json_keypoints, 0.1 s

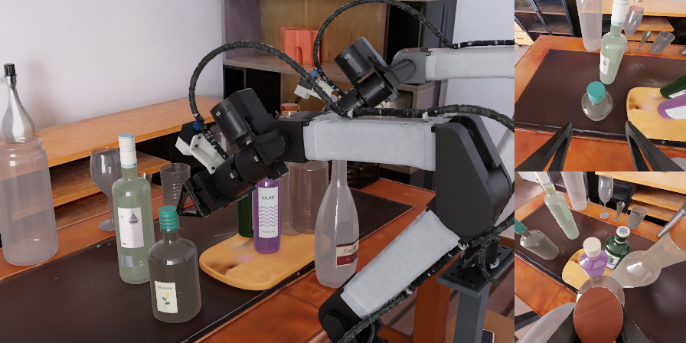R 322 -63 263, 66 36 -66, 48 -88 0, 31. L 305 268 227, 78 8 -62, 11 -99 1, 70. Camera -349 820 594, 64 -69 -34, -73 -68 -1
{"right": {"points": [243.3, -106.8, 341.9, 310.1, -40.6, 263.1, 334.7, -85.6, 262.8]}, "left": {"points": [211.9, 257.7, 301.9, 310.5, 223.3, 227.7, 300.4, 312.3, 227.1]}}

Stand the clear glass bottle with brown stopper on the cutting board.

{"right": {"points": [245.5, -104.9, 339.0, 320.2, -51.6, 261.1, 329.8, -69.1, 260.8]}, "left": {"points": [211.1, 259.1, 295.0, 307.4, 226.0, 217.1, 295.8, 315.4, 217.0]}}
